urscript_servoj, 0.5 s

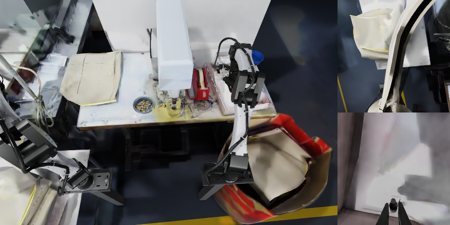R joints -10 146 134 -88 9 -41, 439 -416 44, -18 -11 -98, 52 -85 0, 11. L joints 41 88 97 -95 -25 -33, 148 533 263, -22 37 -90, 93 -19 -31, 8. Camera -193 -36 878, 52 -3 -85, -5 -100 0
servoj([-0.1821, 2.5409, 2.3332, -1.5276, 0.1492, -0.7166]) # right
rq_move(225) # right
servoj([0.7169, 1.5322, 1.7004, -1.6626, -0.4335, -0.5791]) # left
rq_move(233) # left

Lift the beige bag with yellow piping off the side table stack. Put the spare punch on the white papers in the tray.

servoj([-0.1919, 2.5358, 2.2379, -1.4324, 0.1224, -0.7133]) # right
rq_move(187) # right
servoj([0.5529, 1.3079, 1.3296, -1.6588, 0.1527, -1.1703]) # left
rq_move(255) # left
